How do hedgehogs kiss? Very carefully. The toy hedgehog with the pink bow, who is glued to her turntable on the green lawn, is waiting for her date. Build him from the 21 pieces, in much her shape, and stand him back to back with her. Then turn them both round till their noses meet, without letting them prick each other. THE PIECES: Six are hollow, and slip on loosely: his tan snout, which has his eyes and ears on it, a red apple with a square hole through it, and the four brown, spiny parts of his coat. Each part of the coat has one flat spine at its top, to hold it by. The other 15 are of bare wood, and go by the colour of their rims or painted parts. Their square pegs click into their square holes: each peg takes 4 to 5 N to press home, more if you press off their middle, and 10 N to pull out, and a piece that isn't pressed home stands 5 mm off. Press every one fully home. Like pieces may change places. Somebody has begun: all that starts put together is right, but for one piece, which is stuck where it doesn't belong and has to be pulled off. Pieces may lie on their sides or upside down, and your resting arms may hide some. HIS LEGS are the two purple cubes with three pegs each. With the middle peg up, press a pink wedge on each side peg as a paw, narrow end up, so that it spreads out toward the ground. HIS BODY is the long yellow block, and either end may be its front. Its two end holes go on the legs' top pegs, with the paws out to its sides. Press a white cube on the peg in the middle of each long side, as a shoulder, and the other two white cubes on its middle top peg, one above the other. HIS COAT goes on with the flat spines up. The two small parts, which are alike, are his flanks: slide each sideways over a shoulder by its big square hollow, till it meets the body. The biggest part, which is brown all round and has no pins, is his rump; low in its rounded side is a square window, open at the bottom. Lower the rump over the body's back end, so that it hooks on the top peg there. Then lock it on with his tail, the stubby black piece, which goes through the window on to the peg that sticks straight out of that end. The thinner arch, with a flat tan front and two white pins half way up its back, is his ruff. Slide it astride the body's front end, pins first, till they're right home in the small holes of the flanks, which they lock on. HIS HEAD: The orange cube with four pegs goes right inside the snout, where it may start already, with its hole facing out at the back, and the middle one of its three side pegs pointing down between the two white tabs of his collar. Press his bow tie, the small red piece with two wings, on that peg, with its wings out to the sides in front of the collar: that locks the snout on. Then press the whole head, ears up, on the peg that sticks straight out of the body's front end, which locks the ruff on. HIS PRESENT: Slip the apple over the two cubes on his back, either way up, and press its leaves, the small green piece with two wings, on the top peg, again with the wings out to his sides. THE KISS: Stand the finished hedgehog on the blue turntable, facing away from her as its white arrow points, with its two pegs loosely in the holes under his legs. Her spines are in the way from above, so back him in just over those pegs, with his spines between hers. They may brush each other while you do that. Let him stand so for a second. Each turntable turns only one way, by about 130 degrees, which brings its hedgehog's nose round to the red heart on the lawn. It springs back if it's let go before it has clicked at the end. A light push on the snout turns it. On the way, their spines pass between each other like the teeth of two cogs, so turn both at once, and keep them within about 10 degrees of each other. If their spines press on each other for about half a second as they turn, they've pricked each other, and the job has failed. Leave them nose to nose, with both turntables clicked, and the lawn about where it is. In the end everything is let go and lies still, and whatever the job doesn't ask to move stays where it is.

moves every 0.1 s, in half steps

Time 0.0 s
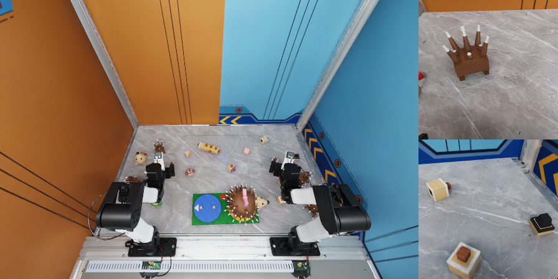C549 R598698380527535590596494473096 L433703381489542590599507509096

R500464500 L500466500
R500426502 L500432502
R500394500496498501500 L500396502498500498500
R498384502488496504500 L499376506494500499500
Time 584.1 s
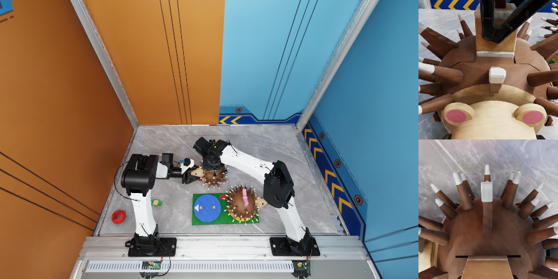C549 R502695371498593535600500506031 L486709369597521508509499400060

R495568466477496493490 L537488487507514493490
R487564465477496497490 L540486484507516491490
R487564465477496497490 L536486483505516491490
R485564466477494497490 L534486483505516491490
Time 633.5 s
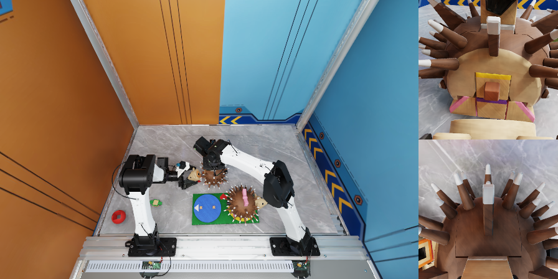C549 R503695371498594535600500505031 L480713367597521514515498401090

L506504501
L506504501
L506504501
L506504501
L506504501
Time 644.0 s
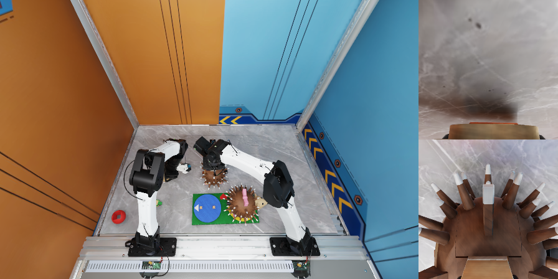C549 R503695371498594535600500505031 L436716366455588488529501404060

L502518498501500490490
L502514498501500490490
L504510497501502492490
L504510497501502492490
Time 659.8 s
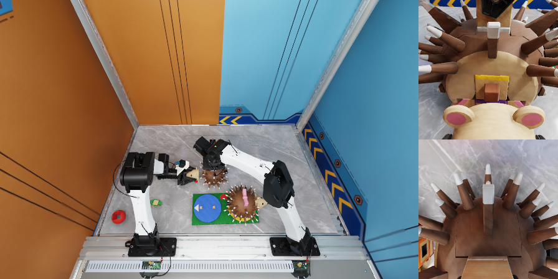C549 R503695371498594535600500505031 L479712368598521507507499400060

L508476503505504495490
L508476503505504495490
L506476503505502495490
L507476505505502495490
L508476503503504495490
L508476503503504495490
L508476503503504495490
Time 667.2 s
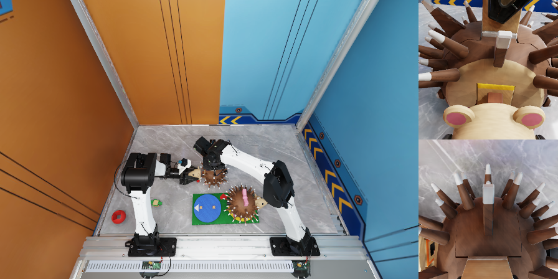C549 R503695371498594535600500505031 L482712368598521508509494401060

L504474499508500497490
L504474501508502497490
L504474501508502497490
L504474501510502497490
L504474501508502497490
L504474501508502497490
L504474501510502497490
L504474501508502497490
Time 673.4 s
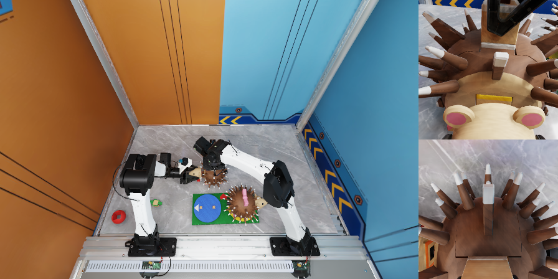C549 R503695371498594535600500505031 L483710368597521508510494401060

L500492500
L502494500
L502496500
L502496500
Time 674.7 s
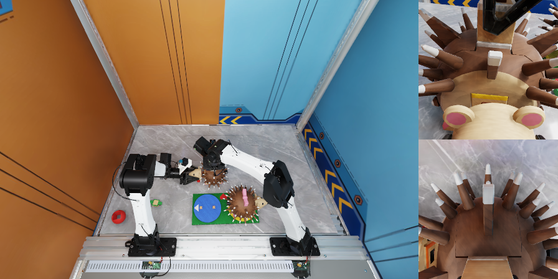C549 R503695371498594535600500505031 L483710367597522507509493401060

L497488506
L497488508
L497488508
L497488508
L497488508
L497488508
L497488508
L497488508
L497488508
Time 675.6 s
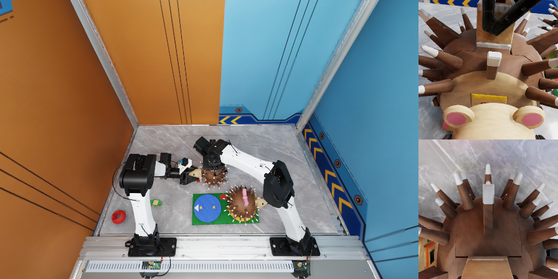C549 R503695371498594535600500505031 L483709367597522507509493401060

L497490508
L497492505
L496496503
L496496501
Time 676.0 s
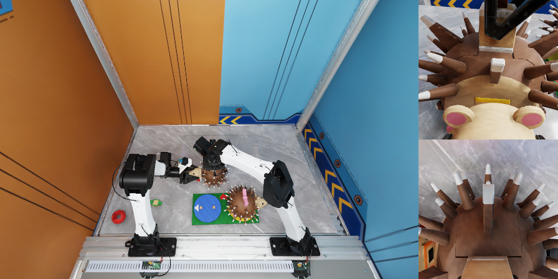C549 R503695371498594535600500505031 L483709368597522507509495401060

L498496500
L498496500
L498496500
hold
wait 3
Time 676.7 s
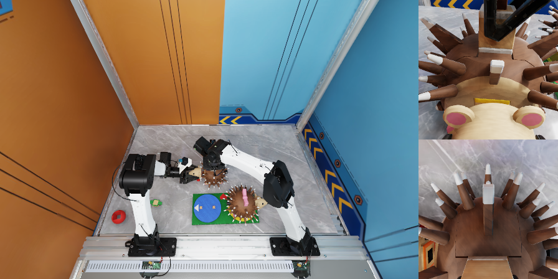C549 R503695371498594535600500505031 L483708368597521507508495400060

hold
hold
hold
hold
L504502501
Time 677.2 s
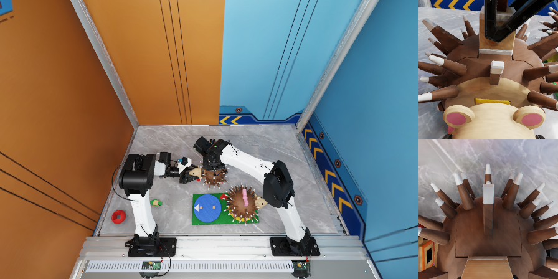C549 R503695371498594535600500505031 L483708368598521507508495400060

L510504503
L510504501
L508506499
L505508495
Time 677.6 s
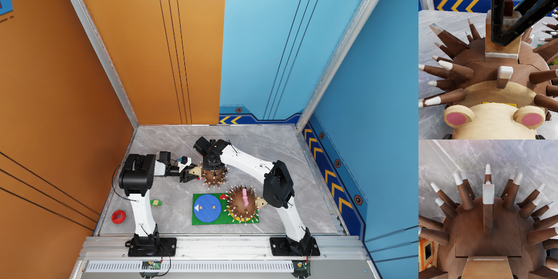C549 R503695371498594535600500505031 L483707370598520509509497400060

L505510493494500501490
L505510493494500501490
L505510493494500501490
L507510491
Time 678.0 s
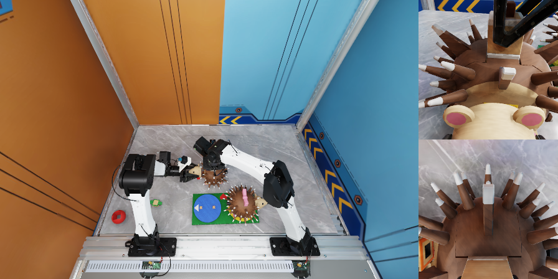C549 R503695371498594535600500505031 L483707370598520509510496401060

L507510491
L505510491
L505510491
L505510491
L507510491
L507510491
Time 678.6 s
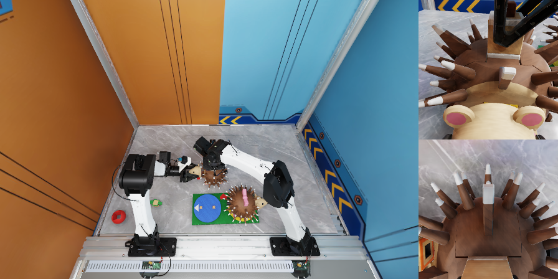C549 R503695371498594535600500505031 L483707370598520509510496401060

L507510491
L505510491
L505510491
L505510491
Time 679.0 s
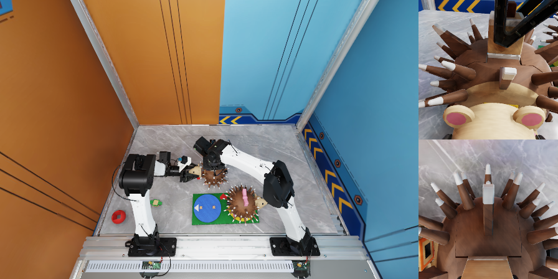C549 R503695371498594535600500505031 L483707370598520509510496401060

L507510491
L507510491
L507510491
L505510491
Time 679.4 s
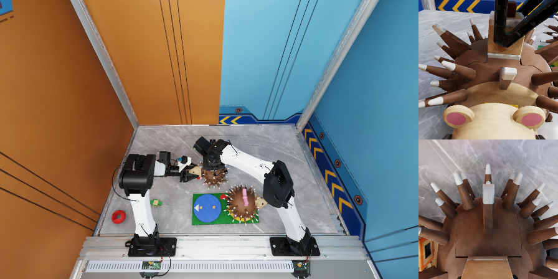C549 R503695371498594535600500505031 L483707370598520509510496401060

L505510491
L505510491
L507510491
L510512486
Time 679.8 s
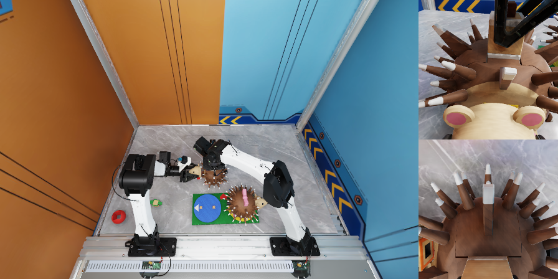C549 R503695371498594535600500505031 L483707370598520509510496401060

L514514484
L518514485
L523510491
L520508495
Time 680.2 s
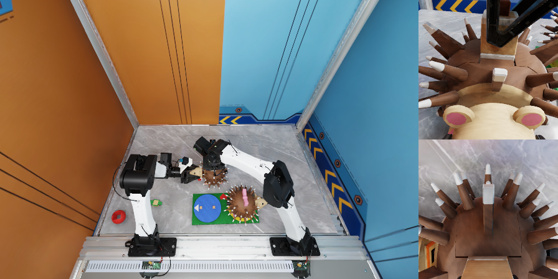C549 R503695371498594535600500505031 L484708369598519508510495401060

L514508498
L510510499
L510510499
L510510499
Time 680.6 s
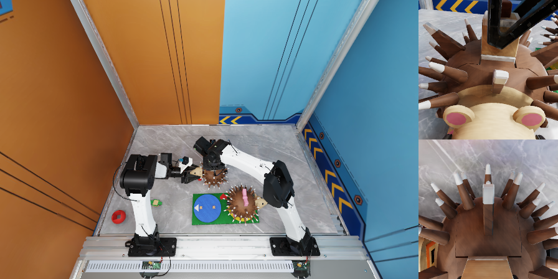C549 R503695371498594535600500505031 L485708369598519508510493401060

L510510497
L510510497
L510510499
L510510499
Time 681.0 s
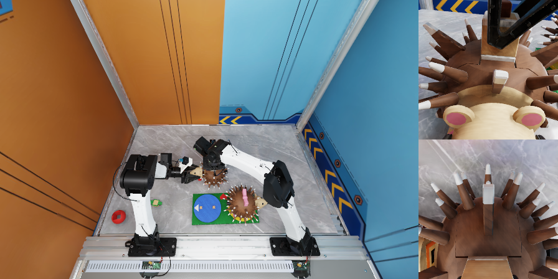C549 R503695371498594535600500505031 L485708369598519509510494401060

L510510499
L510510497
L510510497
L510510497
L510510499
L506512499
L502514500496498503490
L504516499
L506516501
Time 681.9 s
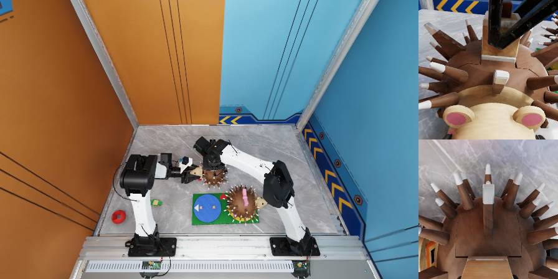C549 R503695371498594535600500505031 L485708369598519509510493401060

L506516499
L506516499
L506516499
L506516499
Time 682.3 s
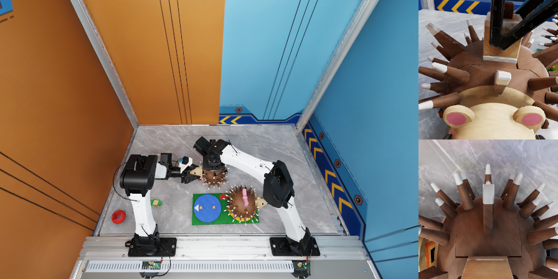C549 R503695371498594535600500505031 L485708369598519509511493401060

L506516499
L506516499
L506516499
L506516499
L506516497
L506516497
L506516499
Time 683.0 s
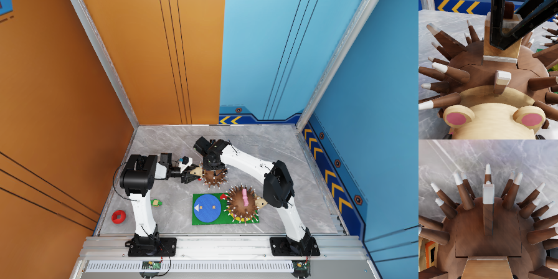C549 R503695371498594535600500505031 L485708369598518509511493401060

L506516499
L506516499
L500514498502504502490
L494512499508506501490
L490512497510508501490
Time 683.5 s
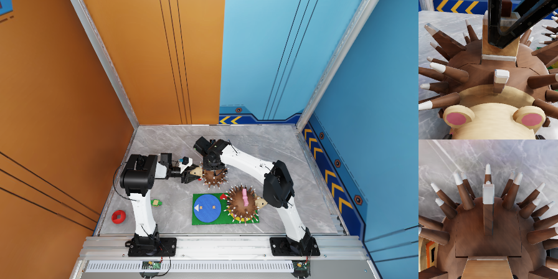C549 R503695371498594535600500505031 L485708369598519509509496401060

L483508496512510498490
L485506496508508497490
L487506494501506496490
L488506489495502497490
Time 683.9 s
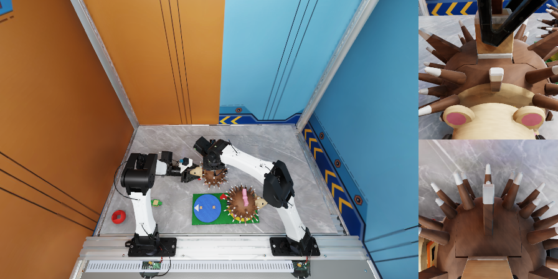C549 R503695371498594535600500505031 L484708369598519506505503400060

L489506491493500495490
L489504493493500495490
L489504495493500495490
L489504495493500495490
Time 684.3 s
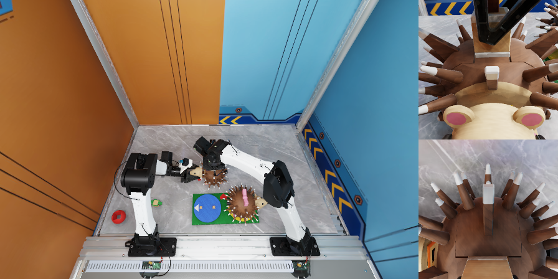C549 R503695371498594535600500505031 L484708369598520505505504400060

L489504495491500495490
L489504495491500495490
L489504495491500495490
L490502497493500495490
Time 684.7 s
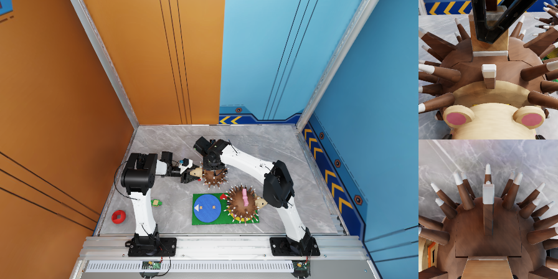C549 R503695371498594535600500505031 L484709369598520505504504400060

L490502497493498495490
L490500499493498495490
L490502497493498495490
L489502495491500495490
